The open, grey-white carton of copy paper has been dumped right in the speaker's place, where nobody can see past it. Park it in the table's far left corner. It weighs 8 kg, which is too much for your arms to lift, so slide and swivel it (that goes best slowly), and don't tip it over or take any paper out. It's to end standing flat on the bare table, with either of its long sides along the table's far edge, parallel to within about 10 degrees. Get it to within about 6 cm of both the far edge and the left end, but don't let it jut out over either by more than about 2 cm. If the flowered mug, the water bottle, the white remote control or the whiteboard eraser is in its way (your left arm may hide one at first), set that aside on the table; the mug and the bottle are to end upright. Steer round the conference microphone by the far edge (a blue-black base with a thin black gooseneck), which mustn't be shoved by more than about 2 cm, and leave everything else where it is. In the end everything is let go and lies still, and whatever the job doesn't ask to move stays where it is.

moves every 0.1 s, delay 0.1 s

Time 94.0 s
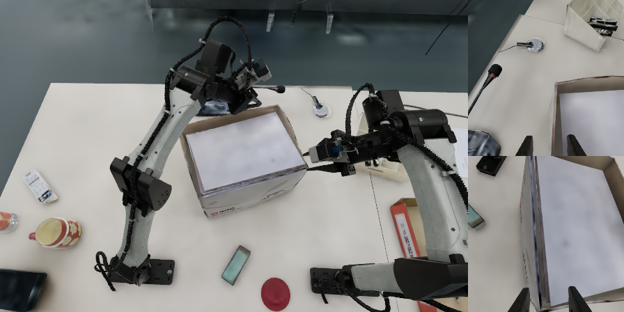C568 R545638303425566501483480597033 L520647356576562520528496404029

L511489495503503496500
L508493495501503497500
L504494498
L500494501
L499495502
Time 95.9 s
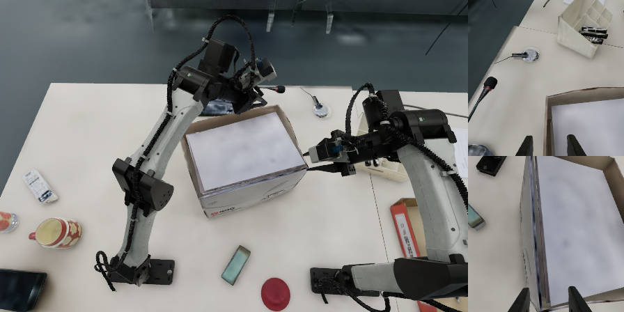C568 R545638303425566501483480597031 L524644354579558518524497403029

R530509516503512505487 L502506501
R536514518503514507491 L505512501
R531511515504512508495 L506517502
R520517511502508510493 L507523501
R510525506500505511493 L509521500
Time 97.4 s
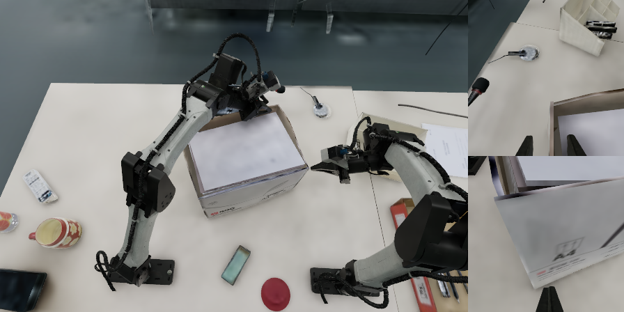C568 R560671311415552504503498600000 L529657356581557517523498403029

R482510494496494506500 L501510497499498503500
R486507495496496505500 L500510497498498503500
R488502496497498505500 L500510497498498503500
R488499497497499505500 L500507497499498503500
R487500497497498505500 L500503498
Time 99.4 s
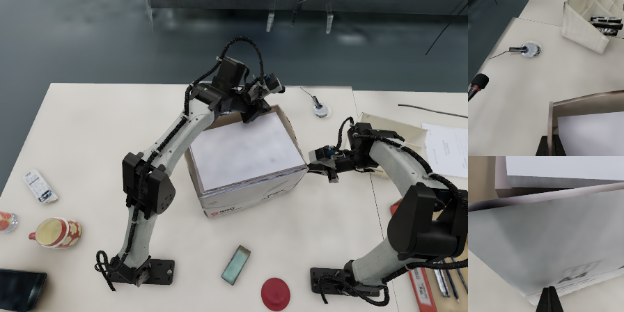C568 R553675311414551497496500600000 L530659356579559520525498403004

R492498494497499504500
R493498494497499504500
R493498494497499504500 L500501498
R492498494497499504500 L500501498
R492498494497499504500 L500501498
R492498494497499504500 L500501498
R493498494497499504500 L501501498
R492498494497499504500 L501501498
R492498494497499504500 L501501498
R486496488494498506500 L495499500499500500498
R480493482491496508500 L490497503499498500498
R474491476488494509500 L486494504
R468489470485493511500 L482492506499497500498
R464488466483492512500 L479490508499496500498
R460486462480491513500 L475488510499495500498
R459486460479491514500 L475487511499494500498
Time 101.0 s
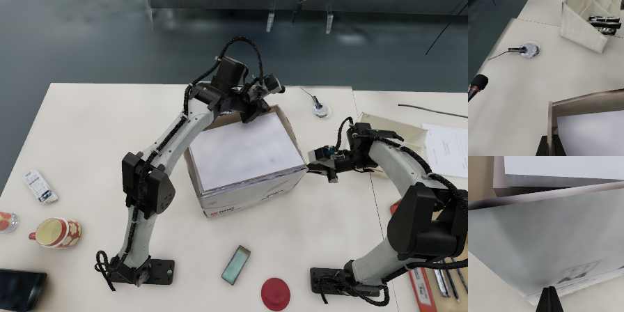C568 R552675311414550496495500600000 L529659356579558518524498403004

R459485459478491514500 L475486512500493500498
R500500500500500500500 L500500500500500500498
R500500500500500500500
R499500499
R500499499
R500499499
R494497492495497503500 L496497504499498500498
R488494485491495506500 L494494507499496500498
R484491479487494508500 L492491511500495500498
R479488472483492510500 L490487514500493500498
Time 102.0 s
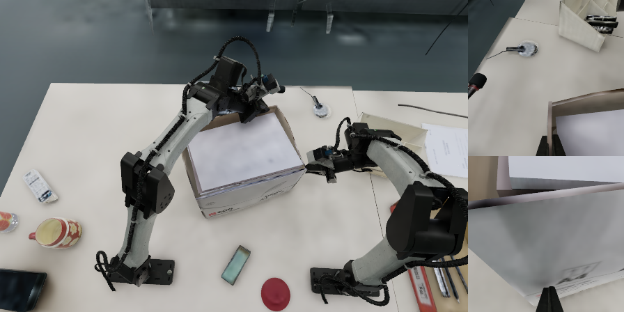C568 R551675311413550494493500600000 L528659356579558517523498403004

R476486469481492511500 L489486516500492500498
R473485465478492512500 L488484518500492500498
R472484463478493512500 L487483518500491500498
R471483462477493512500 L486483519501491499498
R471483462478494510500 L486483518502491499498
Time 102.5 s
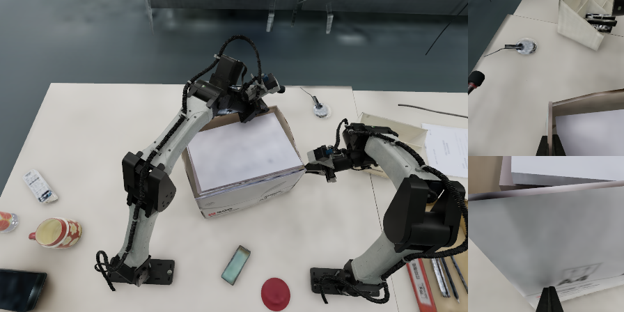C568 R551675310412547490490501599000 L528659355579560516522496403004

R471483462478494509500 L485484518502491499498
R471484462478494509500 L484484518502491499498
R470484462478494509500 L483484518502491499498
R469484461478494509500 L483484518502491499498
R468484461478494509500 L482484517502491499498
R467484461478494509500 L481484517502491499498
R467484460479494509500 L480484516502491499498
R466484460479494509500 L479484516502491499498
R465484460479494509500 L478484516502490499498
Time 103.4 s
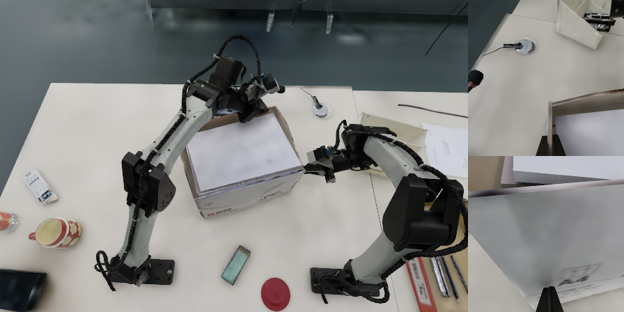C568 R550675310411545490489502599000 L528659355579560515522495402004

R466484461480494508500 L478484517503490499498
R467484462481494507500 L478484517503489499498
R468484463482494507500 L479484518503489499498
R469484464483494506500 L480485519503489499498
R470484464484494506500 L480485519503489499498
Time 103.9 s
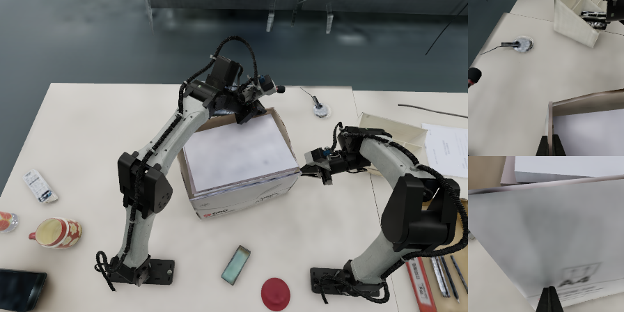C568 R548675308410542488489506599000 L526659354579560513520495402004

R470484465485494506500 L480485519503488499498
R470484465485494506500 L479485519503488499498
R470484465485494506500 L479485520503489499498
R471484465486494506500 L480485520502489499498
R471484466487494506500 L480485520502489500498
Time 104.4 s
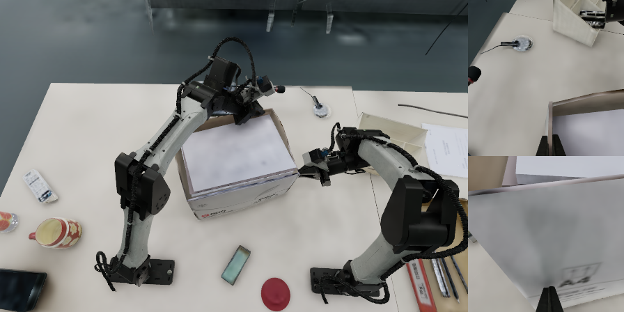C568 R546675307410542487489507599000 L525659353579559513520495402004

R471484465487493506500 L479485519502489500498
R470484465487493507500 L479485519503489500498
R469484464487493507500 L478485518503489500498
R469484464487493507500 L478485518503489500498
R470484464487493507500 L478485518502489500498
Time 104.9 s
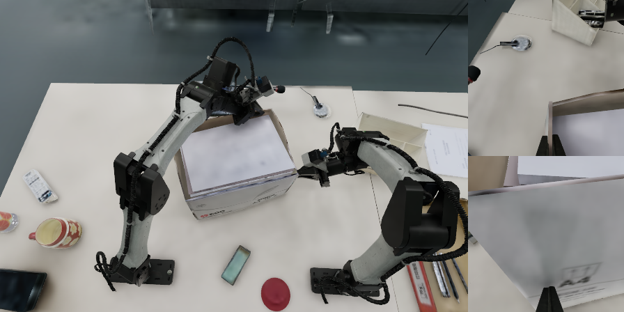C568 R545675307410541488489507599000 L524659353579559513519495402004

R471484465488493507500 L479485519502489500498
R471485466488493507500 L479485519502488499498
R471485465488493507500 L479485519503488500498
R470484465488492507500 L478485518503489500498
R471485465489492507500 L479485518502489500498
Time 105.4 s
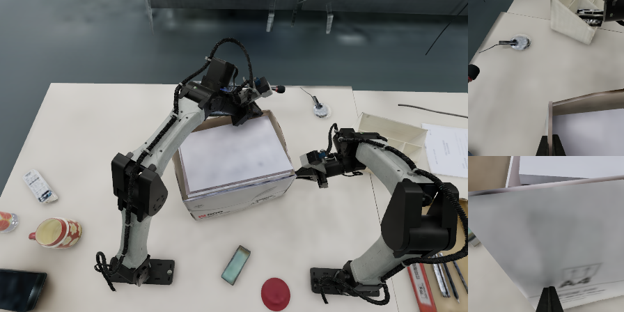C568 R544675306410541487489507599000 L523659352580559512519495402004

R471485466489493507500 L479485519502489500498
R471485466489493507500 L479485518503489500498
R471485465489493507500 L479485518503489500498
R471485465489492507500 L478485518503489500498
R472485466489492507500 L479485518502488500498
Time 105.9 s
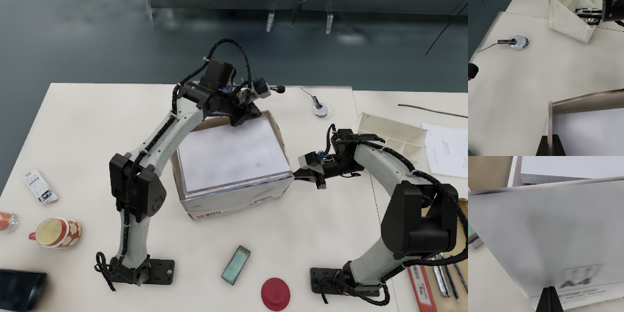C568 R542675305409540487488507599000 L522659351580559511518495402004

R473485467490493506500 L479485519502488500498
R473485467490493506500 L479486519502488500498
R472485466490493507500 L479485518503489499498
R472485466490492507500 L479485518503489499498
R472485466490492507500 L479486518502489500498
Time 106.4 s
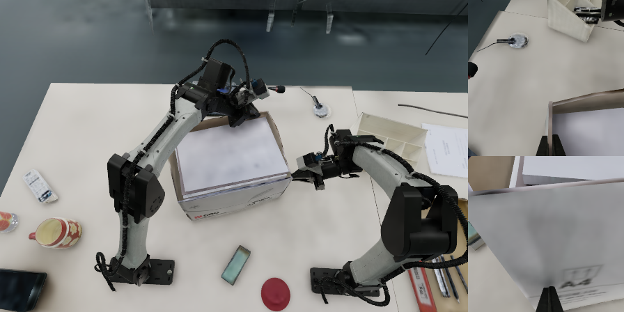C568 R541675304409540486488507599000 L521659350580559511517495402004

R473485467490493507500 L480485518502489500498
R474485467490493507500 L480486519502489500498
R473485467490493507500 L479486518502489500498
R473485467490492507500 L479486518502489500498
R472485466490492507500 L478486517502489500498
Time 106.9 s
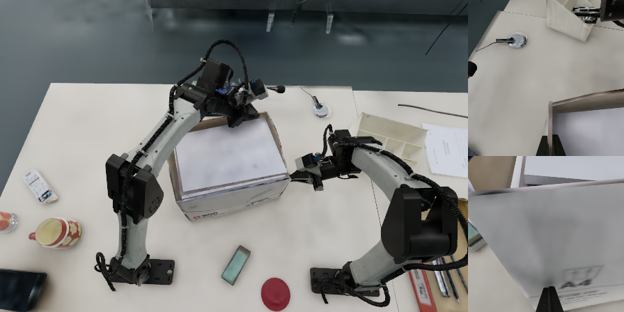C568 R540675303409540486488507599000 L520659350580559510516495401004

R472485466491492508500 L478486517502489500498
R473485467491493508500 L479486517502489500498
R473485467491493507500 L479486518502489500498
R474485468491493507500 L479486518502489500498
R474485468491492507500 L479486518503489500498
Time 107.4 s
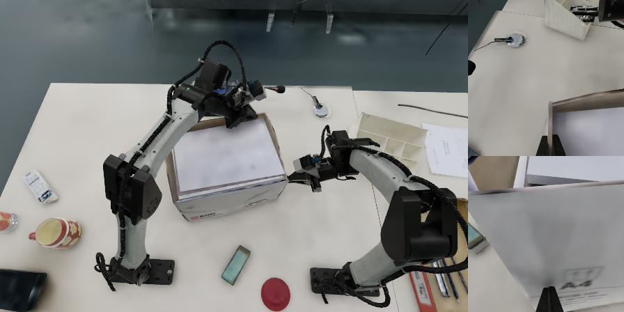C568 R539675302409539486487506599000 L519659349580559509515495401004

R473485467491492507500 L479486517502489500498
R473485467491492508500 L479486517502489500498
R474486468492492508500 L479486518502489500498
R474485468492492508500 L479486518502489500498
R474485468492492508500 L479486518502489500498
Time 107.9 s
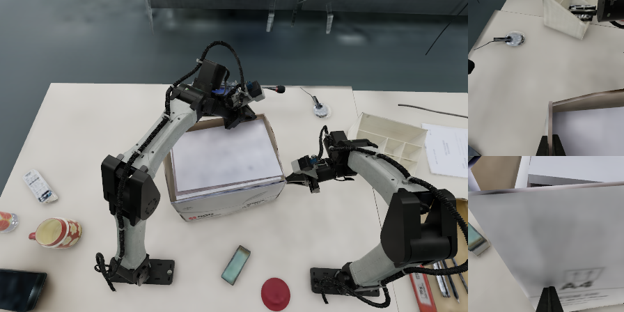C568 R537675302409539485486506599000 L518659349580559509515495401004

R474485468492492508500 L479486517502489500498
R474486467492493508500 L479486517502489500498
R474486468492493507500 L479486517502489500498
R474486468493493507500 L479486518502489500498
R475486468492492507500 L479486518502489500498
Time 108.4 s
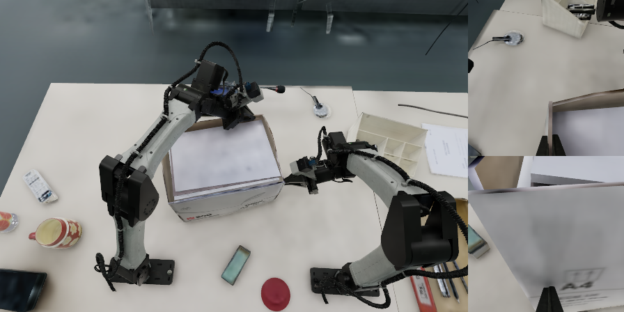C568 R536675301409538485486506599000 L517659348580559508514495401004

R475486468492492508500 L479486518502489500498
R475486468493492508500 L479486517502489500498
R475486468493492508500 L479487517502489500498
R475486468493492508500 L479487517502489500498
R475486468493492507500 L479487517502489500498
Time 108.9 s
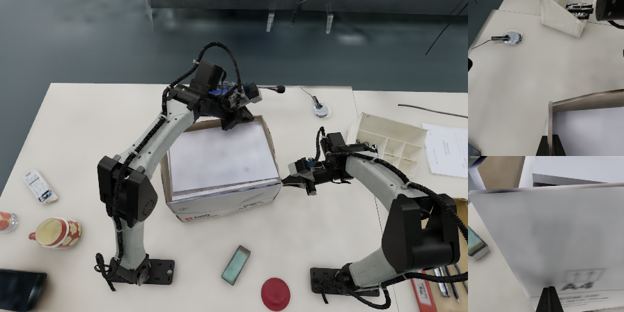C568 R535675300408537485486506599000 L516659347580559508513495401004

R476486469493492507500 L479487518502489500498
R477486470493492507500 L480487518502488500498
R478486470493492507500 L481486519502488500498
R479486471493492507500 L481487519502488500498
R479486471493492508500 L482487520502488500498
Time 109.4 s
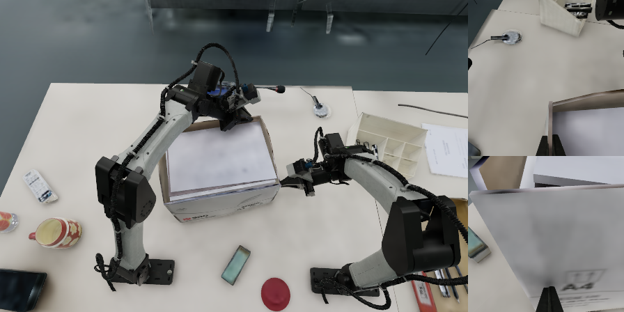C568 R533675299408537484486506599000 L515659347581559507513495401004

R479486471493492508500 L482486520502488500498
R480486471493492507500 L482487519502489500498
R480486471493492507500 L482487519502489500498
R480486471493493507500 L484487518502489500498
R479486471493493507500 L483487518502489500498
R479486471493493508500 L483487518502489500498
R478486470494492508500 L482487517502490500498
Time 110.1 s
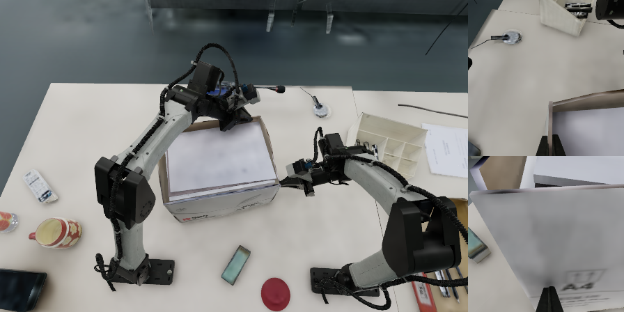C568 R533675299408537485486506599000 L515659347581559508513495401004

R478486470494492508500 L482487516502490500498
R477486469494492507500 L483487515502491500498
R477487469494492507500 L483487515502491500498
R478487469494493507500 L483487514502492500498
R478487468494492507500 L484487514502492500498
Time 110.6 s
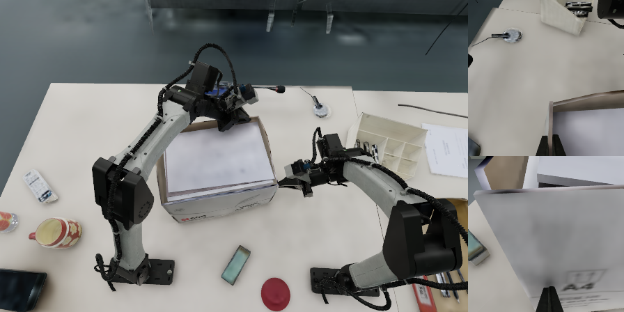C568 R532675298408537485486505599000 L514659346580559508514494401004

R477487468494492507500 L484487513503493500498
R477487468494492507500 L483488513503493500498
R477487468494492508500 L484488512503493500498
R477487468494491508500 L485488512503494500498
R478487468493491508500 L485488512503494500498
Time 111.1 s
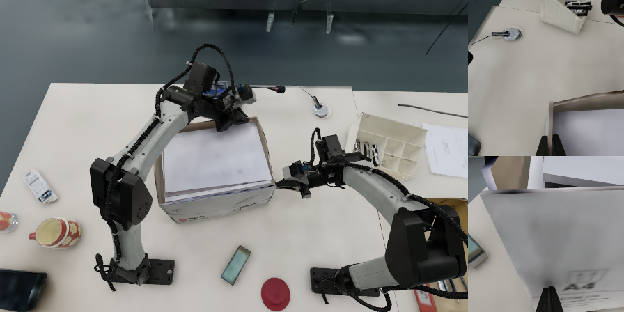C568 R530674298408537486487504599000 L512659346580559508514494401004

R478487468494491507500 L486488511503494499498
R478487468494491507500 L486488511503495499498
R478488468494491508500 L486488510503495499498
R479488468494491508500 L487488510503495499498
R479488468494491508500 L487488510503495499498
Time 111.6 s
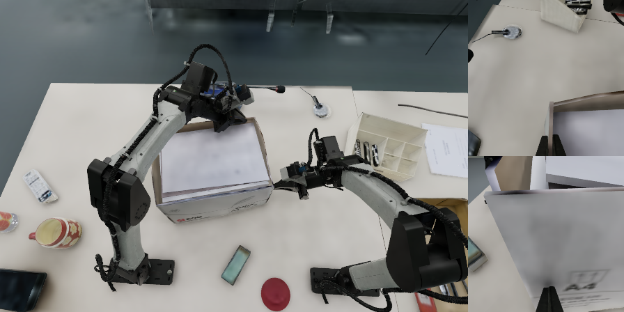C568 R529674297408537487487504599000 L511659346580559508514494401004

R479488468495491507500 L487488509503496499498
R479488468495491507500 L487489509503496499498
R479489468495491508500 L487489509503496499498
R479489468495491508500 L487489509503496499498
R479489468495491508500 L488489508503496499498
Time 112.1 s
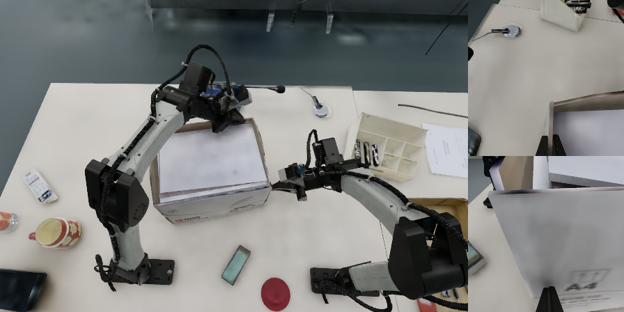C568 R527674296408536488488503599000 L509659345580559508514494401004

R479489468495490508500 L488489508503497499498
R479489468495490508500 L488489508503497499498
R479489468495490508500 L488489507503497499498
R480489468496490507500 L489489507503497499497
R480489468496490507500 L489489507503497499498
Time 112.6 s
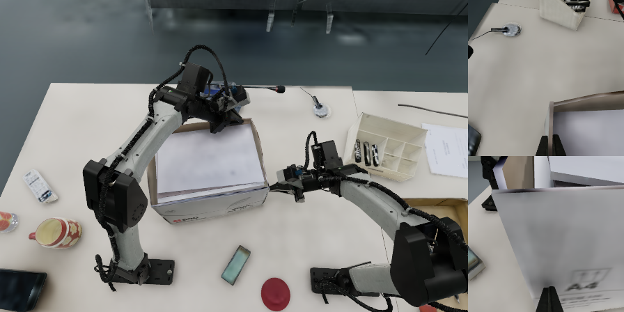C568 R526674295407535489490503599000 L508659345580560507514494401004

R480490469496489507500 L489489506503498499498
R480490469497489508500 L489489506503498499498
R480490469497489508500 L489489506503498499498
R480490469497490508500 L490489506503498499498
R480490469497490507500 L490489505503498499498
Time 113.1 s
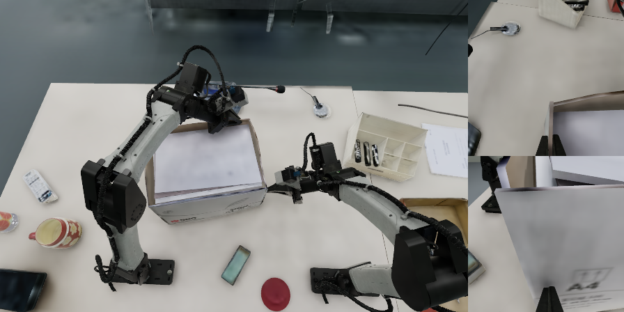C568 R524674295407535490490503599000 L507659344580560507513494401004

R480490469497489507500 L490489505504498499498
R480490469498489507500 L490489504504498499498
R480490469498489507500 L490490504503499499498
R481490470498490507500 L491489504503499499498
R482491471498490507500 L492489504503499499498
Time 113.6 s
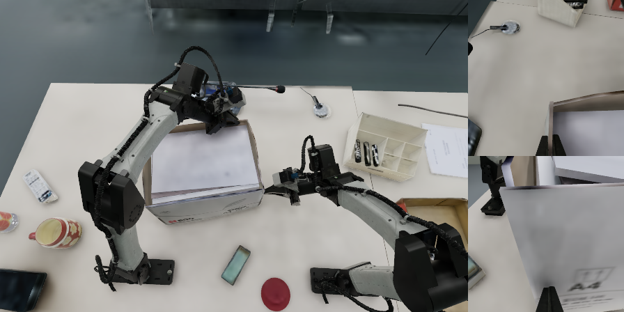C568 R523674294406534490491503600000 L505659344580560507512494401004

R481491471499489506500 L492490504503499499498
R481491471499489506500 L491490503503499498498
R481491470499489506500 L491490503503499498498
R481491470499489506500 L492490503503500498498
R500500500500500500500 L500500500500500500498
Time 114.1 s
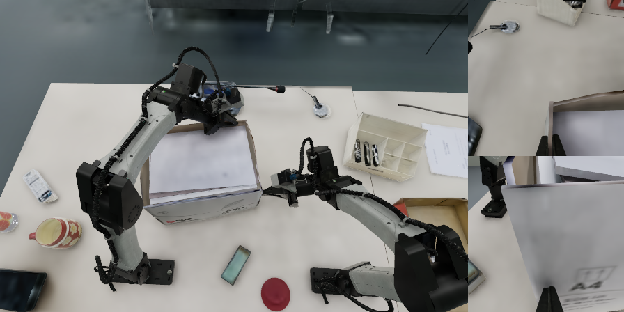C568 R521675293406533490491505600000 L504659343580560506512495401004

R500500500
R500500499
R501499499
hold
R502499504
R503499508
R502499510
R500498513
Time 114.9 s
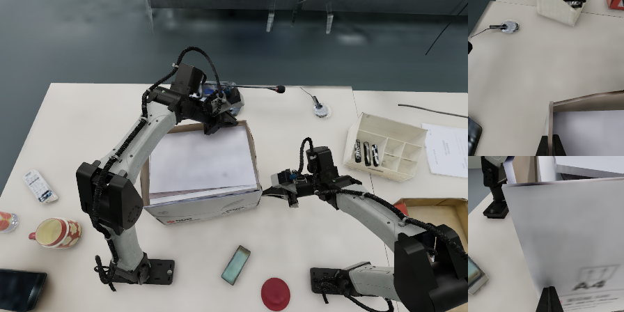C568 R521675292406532489491507599000 L504659343580560506512495401004

R497497507503497501500 L501498501
R493496500505495501500 L502497501501499499498
R492494495505493502500 L503495502
R491493490506491503500 L504494503502498498498
R489492488506490503500 L504493503502498498498
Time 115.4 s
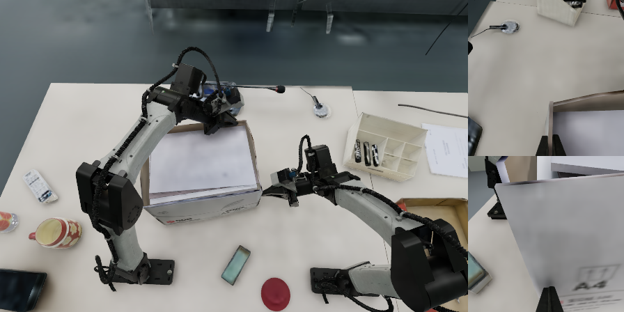C568 R521675292406532486489509599000 L504659343580560506512495401004

R488491484505489504500 L505492503502498498498
R488491483504490504500 L505492503502498498498
R487491482503490505500 L505492503502498498498
R486491482502490505500 L504492503502498498498
R486491482501490505500 L503492503502498498498
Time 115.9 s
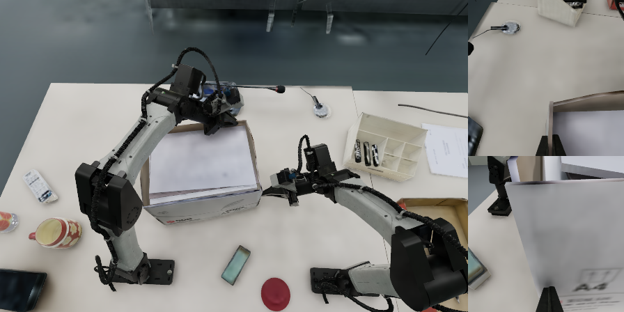C568 R521675292407533485486505599000 L504659343580559507512496401004

R485491482501490504500 L502492503
R484491482501490504500 L501492503
R483490482501490505500 L501492503
R483491481501491505500 L500492502
R482491481501490505500 L499492502
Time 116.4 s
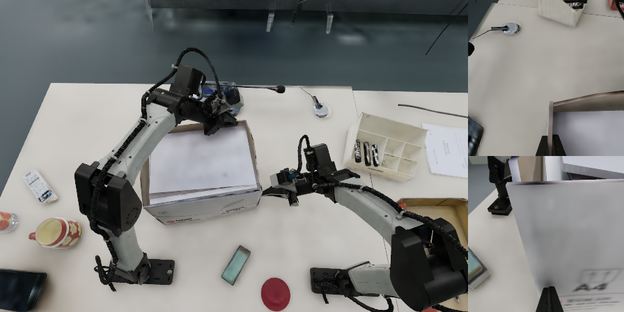C568 R521675292407534485486505599000 L504659343580559508512496401004

R481491481501490505500 L498492502
R481491480501490505500 L498492502
R480491480501490505500 L497493502
R480491480501490505500 L497493502
R480491480501490505500 L497492502
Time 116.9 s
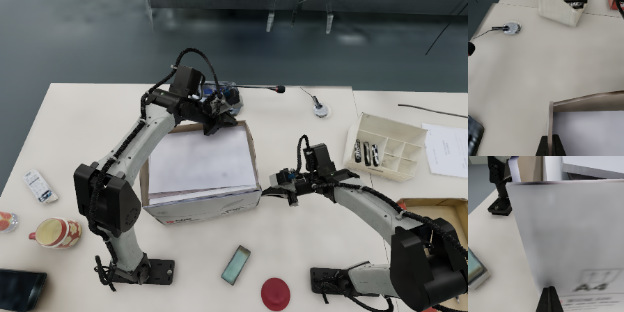C568 R521675292407534485486505599000 L504659343580559508513496401004

R480491480501490505500 L497492502
R480491480502490505500 L496492502
R479491479502490505500 L496492502
R479491479502491505500 L496492501
R480491479502491505500 L497492501
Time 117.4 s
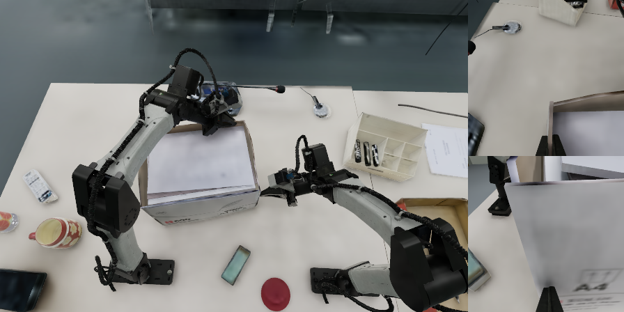C568 R520675292407534485486506599000 L503659343580559508513496401004

R480491479503491506500 L497492501
R481492479503491506500 L498492501
R481492479503491506500 L498492501501500499498
R481492478503490506500 L498492500
R480492478503490506500 L498492500
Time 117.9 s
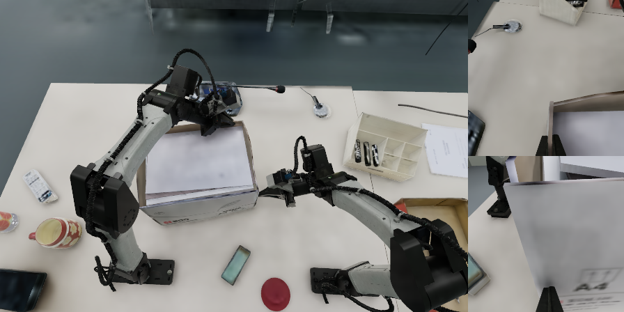C568 R519675292407534485487507599000 L502659343580559508513497401004

R480492478503490505500 L499492500
R481492478504491505500 L499492500
R481492478504491505500 L499492499
R481492477504491506500 L499492499501501498497
R480492477504490505500 L499492499
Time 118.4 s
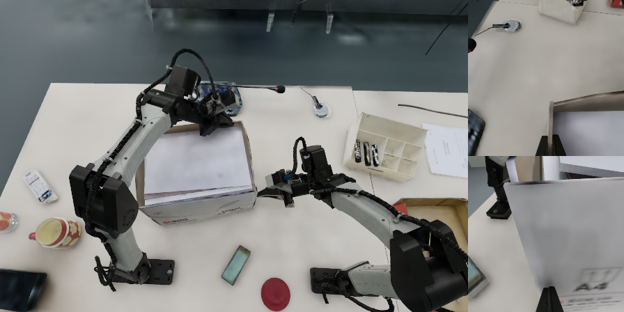C568 R518675292407533486487507599000 L501659343580559508513496401004

R480493477504490505500 L499492499
R480493477504490505500 L499492498
R481493477504490505500 L499492498
R481493477504490505500 L500492498
R481493477504491505500 L500492498
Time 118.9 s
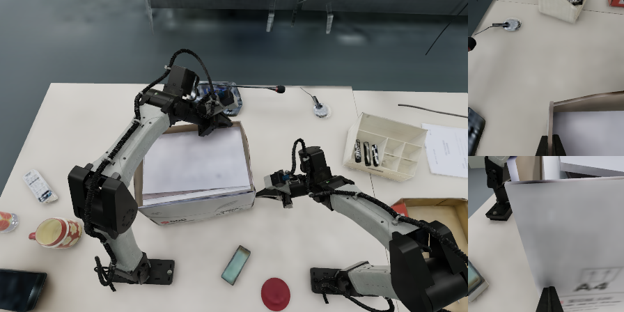C568 R517675291406532486488507599000 L500659342580560508512497401004

R481493477504491505500 L500492498501502498497
R481493477504491505500 L500492498
R481493477505490505500 L500492498
R481493477505490505500 L500492498
R482493477505491505500 L501492498501502498497
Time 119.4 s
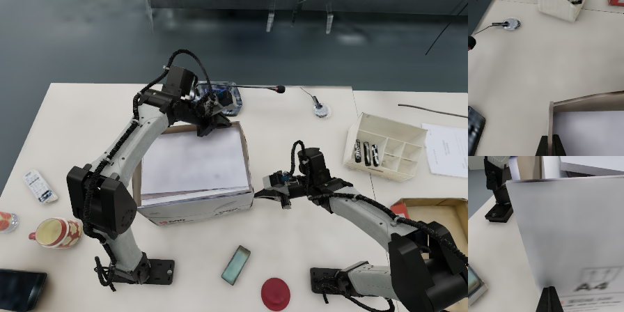C568 R516675291406531487488506599000 L499659342580560508512497401004

R482493477505491505500 L501492497501502498497
R482493477505491505500 L501492497501502498497
R481493477505491504500 L501492497501502498497
R481493477505490504500 L500492497501502498498
R481493477505491504500 L500492497501502498498
